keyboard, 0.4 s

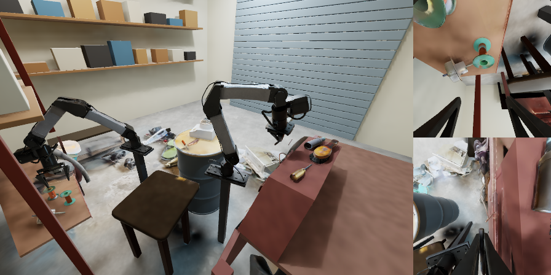R 343 390 686, 31 90 29, 71 -2 -70, 9. L -763 623 645, 34 86 -38, 77 -2 64, 80. Camera 592, 0 49 87, 100 0 0

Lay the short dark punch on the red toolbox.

R> d2 r10 s58 e3 x9
